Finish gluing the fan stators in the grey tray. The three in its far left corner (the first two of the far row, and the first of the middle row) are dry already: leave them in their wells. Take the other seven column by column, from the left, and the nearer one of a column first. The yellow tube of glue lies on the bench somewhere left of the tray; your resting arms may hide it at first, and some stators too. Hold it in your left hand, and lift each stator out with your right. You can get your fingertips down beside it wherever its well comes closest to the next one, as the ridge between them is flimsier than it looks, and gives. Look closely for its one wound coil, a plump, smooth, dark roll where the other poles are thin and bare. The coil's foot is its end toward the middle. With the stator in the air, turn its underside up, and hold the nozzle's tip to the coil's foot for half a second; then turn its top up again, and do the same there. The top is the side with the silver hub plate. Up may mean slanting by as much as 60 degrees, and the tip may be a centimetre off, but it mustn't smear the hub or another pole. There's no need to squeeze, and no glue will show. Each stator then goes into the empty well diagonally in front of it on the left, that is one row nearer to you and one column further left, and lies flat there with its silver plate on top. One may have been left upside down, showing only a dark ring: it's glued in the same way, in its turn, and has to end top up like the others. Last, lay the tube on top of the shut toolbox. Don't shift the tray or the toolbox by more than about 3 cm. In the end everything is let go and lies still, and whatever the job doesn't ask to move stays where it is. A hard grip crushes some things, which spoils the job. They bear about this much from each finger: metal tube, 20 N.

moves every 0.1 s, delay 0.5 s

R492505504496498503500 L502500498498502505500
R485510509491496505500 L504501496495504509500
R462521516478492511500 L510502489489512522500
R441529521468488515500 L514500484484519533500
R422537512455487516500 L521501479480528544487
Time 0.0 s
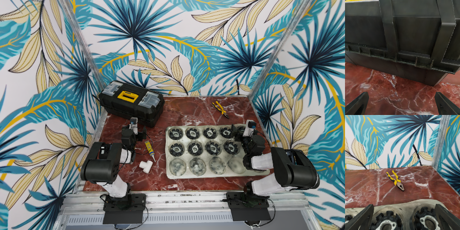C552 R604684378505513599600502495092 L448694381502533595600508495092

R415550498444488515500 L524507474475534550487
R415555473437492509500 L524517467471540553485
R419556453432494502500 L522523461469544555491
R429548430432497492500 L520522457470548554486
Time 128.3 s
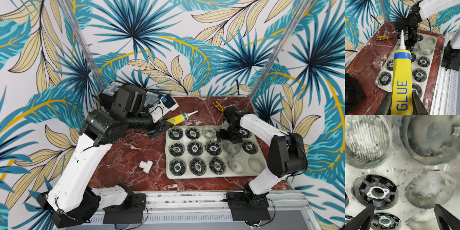C552 R589700355500600499600500497091 L501614331572558538542507409028

R516519506501491499500
R508518507501494499500
R503512504501496499500
R502508502
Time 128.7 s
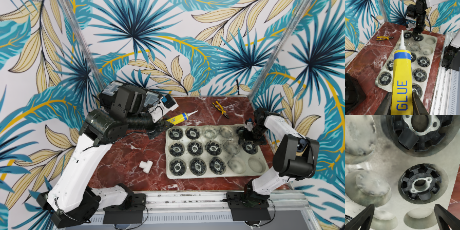C552 R616700353501600499600499495091 L501614331572558538542507409028

R501504500
R501502499
R501502499
R501502498
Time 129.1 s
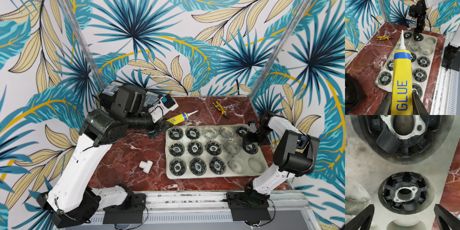C552 R621705355501600499600499503091 L501614331572558538542507409028

R500502498
R500501498
hold
hold
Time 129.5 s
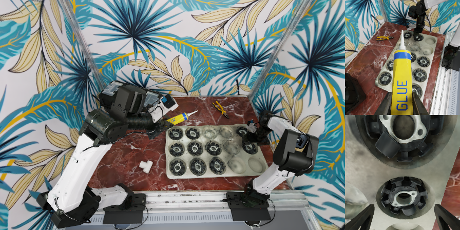C552 R622706355501600500600499504091 L501614331572558538542507409028

hold
R501507499
R502514500
R502520500
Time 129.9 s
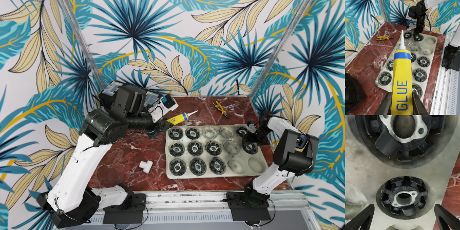C552 R622707355501600500600499505091 L501614331572558538542507409028

R502522502
R502514504
R502506505
R502500506
R503499505
R502499505
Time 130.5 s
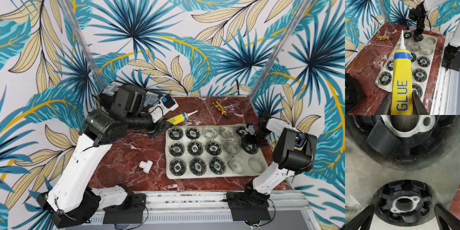C552 R622712354500600497600500504091 L501614331572558538542507409028

R502499505
R502499504
R502499504
R502499503
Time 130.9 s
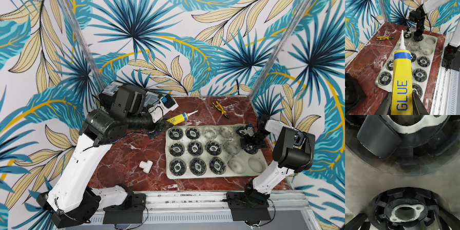C552 R621714354500600497600500504091 L501614331572558538542507409028

R502499503
R502499503
R502499502
R502499502
R502499502
R502499502
R502499502
R502499502
R502500502
R502499502
R502499502
R501500502
R501500502501500500475
R502500501501500500475
R499488498499500501485
R497477496498500502485
R496455497499501501485
R495436499501501501490
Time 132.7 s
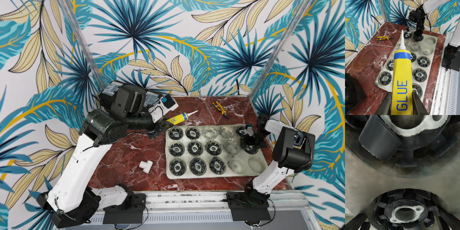C552 R622714355500600499600500505086 L501614331572558538542507409028

R483438506511504500490
R470452510519506501490
R449464515531510506490
R434469525542511512490
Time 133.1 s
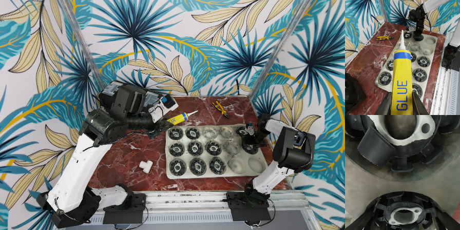C552 R623711356502600500600498505082 L501614331572558538542507409028

R424459533551511521490
R420444541558510529490
R417429537559507539490
R413419529558502546490
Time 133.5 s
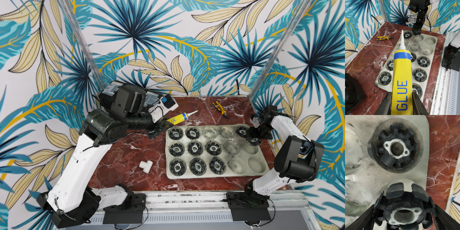C552 R621695360508598517600492502082 L501614331572558538542507409028

R412408512555495554490
R411399499553488559490
R417391479548480565490 L502503501
R421385463546474567490 L504506502499500501500
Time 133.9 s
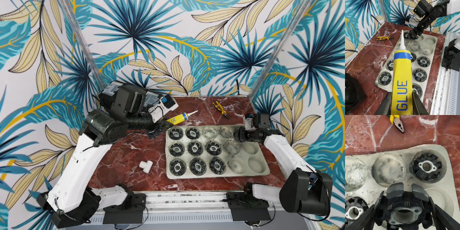C552 R600687364499582557600506494082 L501614331572558538542507409028

R433383444542466569490 L509514506497502503500
R443382428540460568490 L514518509495503504500
R463393425534461561490 L519526513493504505500
R475403424531461554490 L522532514492505506500
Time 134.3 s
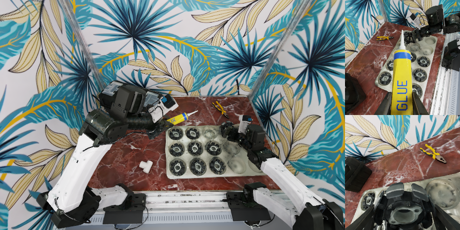C552 R575671365469539587587548510082 L501614331572558538542507409028

R489423437525470540490 L523528507493507505500
R499441453519480528490 L524520501496508503500
R505457467514488518490 L523510492498509501500
R503473477510491511490 L522504486500510499500
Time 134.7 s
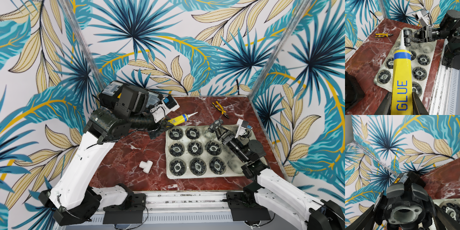C552 R552647352439479576535579550082 L502619333570562535542504409028

R501484485506493506490 L518501488500509499500
R498490488504494503490 L514500492500507499500
R497493490503495502490 L510500496500505499500
R497494491502495502490 L509499497500504499500
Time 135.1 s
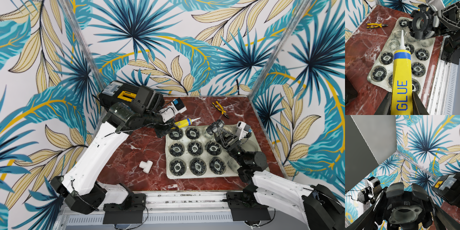C552 R549631339436448557499574567082 L508628335567569527537500407028

R498495492502495501490 L508499497500504498500
R498496494502496501490 L508499497500503498500
R498498496 L508499498500503498500
R499498498 L507499497500503499500
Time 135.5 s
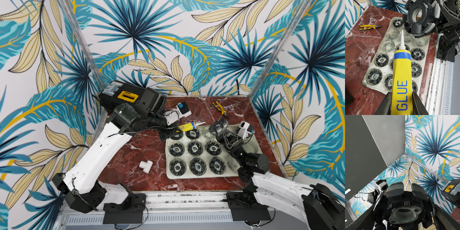C552 R550628338437444554495572569082 L511628332568569523533500406028

L506499498500503499500
R499502502 L505500499
R499502502 L503499500
R499501502 L502498499
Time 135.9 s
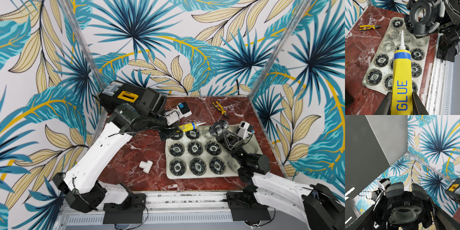C552 R549627336436442551491571570082 L511628332569569523532500405028

L500498499
L500498500
hold
hold
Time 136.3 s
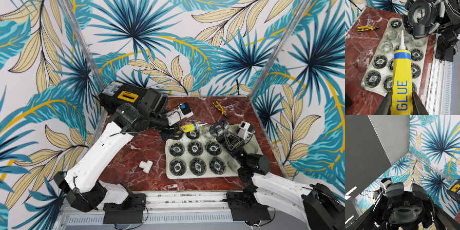C552 R549627336436441550490570570082 L512629332570569522530499405028

hold
hold
hold
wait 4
L502502496499501500500
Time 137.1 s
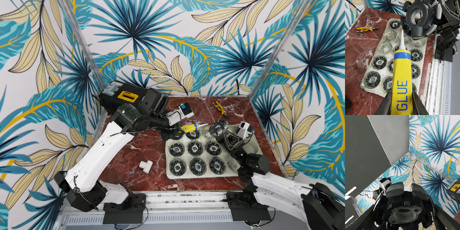C552 R549627336436441550490570570082 L513628331570568521529500404028

L505503492499503501500
L507503489499504501500
L508504487499505501500
L505504491499503501500
L502504495
L501504497
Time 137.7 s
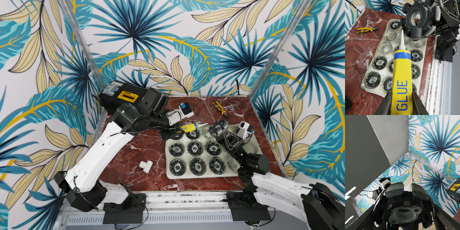C552 R549627336436442550490571570082 L513628331570568521529500404028

L500504498
L500504498
L500504498
L500504498
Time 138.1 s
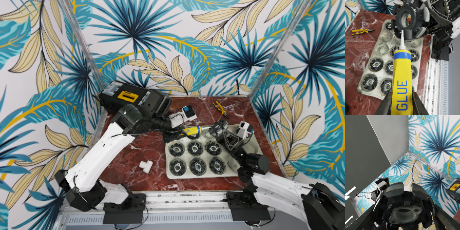C552 R549627336436442550490571570082 L515628328571568518525500403028

L500504499
L499504500
L499502500
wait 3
L489500502
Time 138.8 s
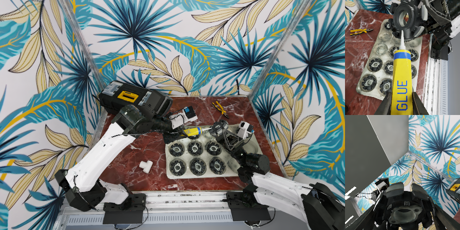C552 R549627336436442550490571570082 L516629328571569517524499403028

L480500504
R499504505495501496490 L466501503496497498500
R497508509490502493490 L457501500493496496500
R494521521476505483490 L473504486483490490500
R490537534463508474490 L493507473475485484500
R488558543450511463490 L513509465466479478500
R488581549439512454490 L523505468462473474500
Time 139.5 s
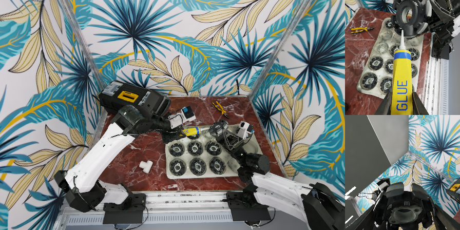C552 R548627336436442550491571570082 L511630330570569519527499404028

R493601544432512446490 L529501473460467471500
R501609534429512441490 L530498478460463471500
R513607519429511437490 L529497484459459471500
R524601504431509435490 L528495489459457471500
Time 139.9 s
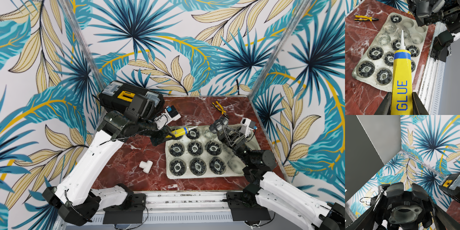C552 R548623339432459561502581558082 L504635325573566518541478412028

R535592489433506434490 L528496493458455470500
R543581475435503435490 L529498495458454470500
R546563467443500443490 L533504501463459472500
R547548461451498451490 L536508507468464473500
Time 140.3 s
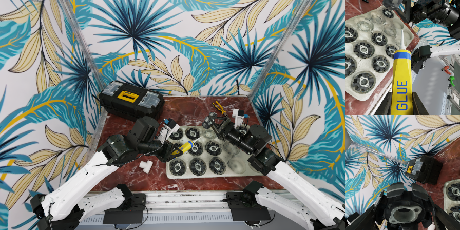C552 R543641353435526571544589508082 L512641311582555515552438442028

R543531460465498465490 L537511517478474477500
R536517466477499476490 L538510521486482480500
R527509473486500485490 L535500524494489484500
R520506481490500489490 L534490524498492486500
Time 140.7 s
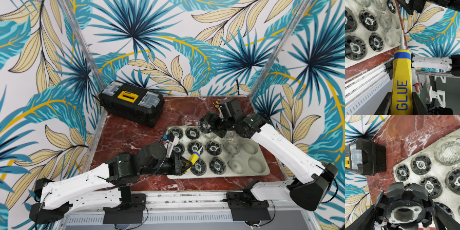C552 R545659358466583544580550468082 L520646301586547520550415483028

R515506487493500492490 L525483523500494489500
R513506489494500493490 L518481519501495492500
R512507490494501493490 L511479513502497493500
R511507491495501494490 L508478509502498494500
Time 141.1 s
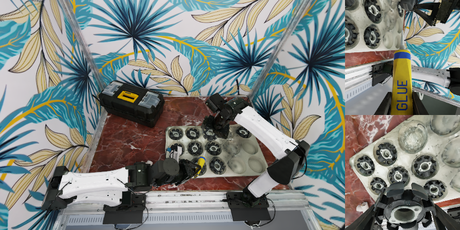C552 R553667351493599514591512460082 L533658302586541530538409514028

R508506494496501495490 L506481507502498495500
R505504496498501497490 L505484507501498496500
R503503497 L504485507501498496500
R502502498 L504485507501498496500
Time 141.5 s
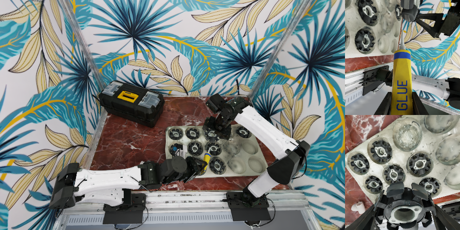C552 R555667350496599512591509460082 L538658307587537533533407517028

R501502499 L503487506501498497500
L502492504
L501497503
L500501502
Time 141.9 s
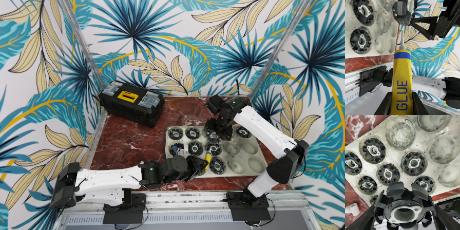C552 R557668349500600510592504460082 L539657307587536534532407517028

L499502502
hold
hold
L502501503
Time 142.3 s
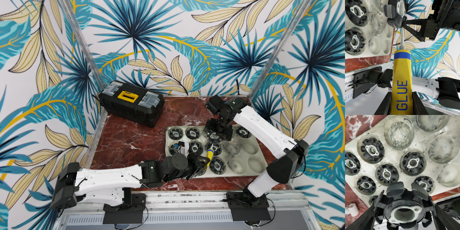C552 R557668348501600509592503460082 L540653309588533535529406516028

L505501506500499501500
L512500512500498502500
L518499517500497502500
L517499515500497502500
L512500511
L506500505
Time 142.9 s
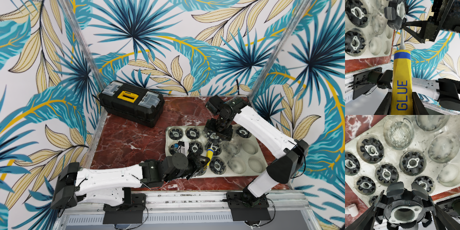C552 R557669348501600509591503460082 L540654309587533536529406517028

L502499502
hold
hold
hold
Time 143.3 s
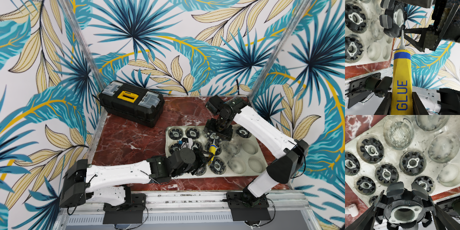C552 R557669348501600509591503460082 L545654315585536539531407518028

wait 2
L502502499
L503505499500501501500
L504507499
L504509499500501503500
L503506499
L502503498
L501501498
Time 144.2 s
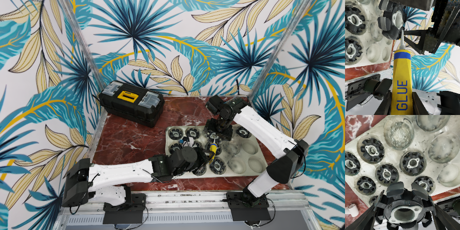C552 R557669348501600509591503460082 L546654316585536540531407518028

L500501498
L500502498
L500503498
L500503498
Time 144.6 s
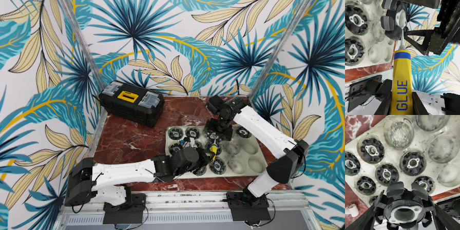C552 R557669348501600509591503460082 L547656316584537539532407519028

L500503498
L500503499
L500503499
L499503499
L499502499
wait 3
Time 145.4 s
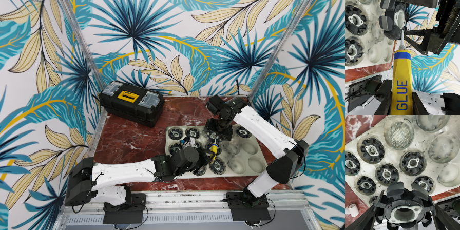C552 R557669348501600509591503460082 L547656316584537539533407518028

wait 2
L498496499500500498500
L497491498500500497500
L488490491501502495500
L479489483501503494500
R501501499 L465491473501505494500
R503503498499499500490 L459493465501507495500
R517512490498494500490 L453484474504504503500
R529520483498489500490 L450474486508501511500
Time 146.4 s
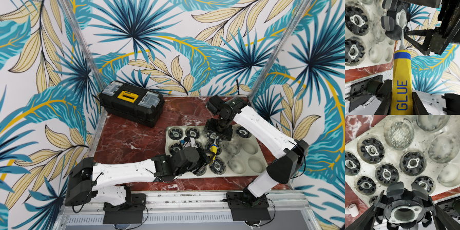C552 R557669348501600509591503460082 L546656316584537539533407518028

R548532472497482500490 L451465507522502522500
R558537467498476501490 L451459522534505531500
R562543465498471502490 L456467531544513538500
R562545467498467502490 L460480534548519544500
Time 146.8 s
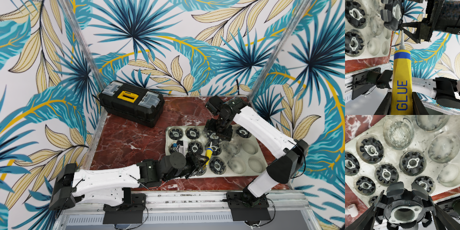C552 R558670348501600508592502460082 L535650306589530534527405514028

R551544474499468502490 L466491530549527547500
R541542481500469502490 L469493524548533548500
R523537491502474502490 L470490520546537545500
R511534499503480502490 L470484517545540541500
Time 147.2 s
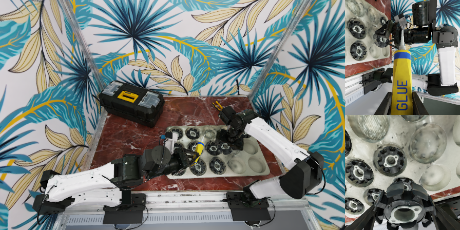C552 R578683336503600501596498471082 L521630311584534542542410489028

R501523506503486502490 L473484512540539535500
R498514508504491502490 L477486508536538530500
R497507508503494502490 L486496499525531523500
R498504504501496502490 L493500494516524516500
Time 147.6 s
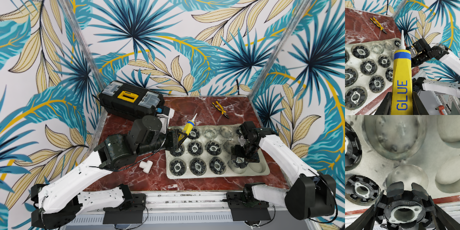C552 R595697326503600497599497489082 L512623324575547547566445450028

R498503500499497502490 L498505490508516509500
R498503499499498502490 L500504492503510505500
R497502498498498502490 L500503495501506502500
R497502498498498502490 L501501497500503500500
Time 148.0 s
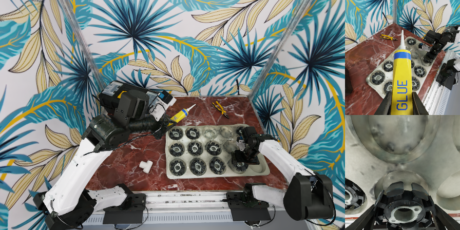C552 R596704327503600500600497501082 L502614333571554546558493419028

R497502498 L501500498
R498501498 L501500498
R499501498
hold
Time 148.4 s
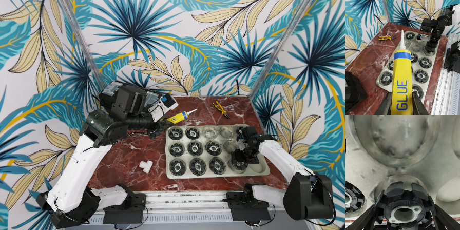C552 R597704328502600502600497503082 L501614332571557541544508411028

hold
hold
hold
R499504499
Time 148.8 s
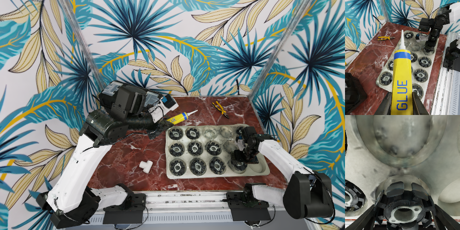C552 R596704327501600501600499504082 L501614331572557539543508410028

R499508499
R499518500
R499524502
R499523504
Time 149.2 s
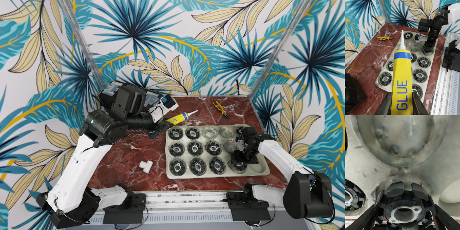C552 R596705327501600500600499505082 L501614331572557539542508410028

R499518507503501500490
R500509509504501500490
R501504507503501499490
R501502505502501499514
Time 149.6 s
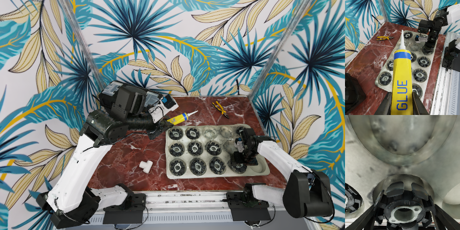C552 R596708325501600498600499505082 L501615331572557539542507410028

R500502504502501499511
R501502504502501499509
R501502502
R501492501
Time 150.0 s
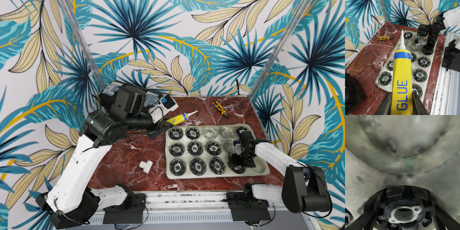C552 R595713325500600498600500505082 L501614331572557539542508410028

R501481500
R501462501
R500446503
R506454513
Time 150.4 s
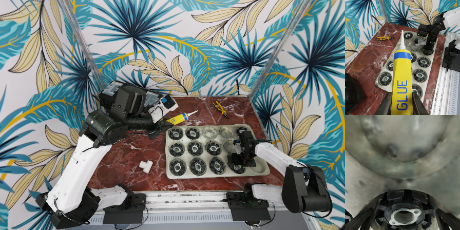C552 R595714327500600500600500505091 L501614331572557539542508410028

R513471518
R526489538495500500500
R535496559495498500500
R540495580499496500500
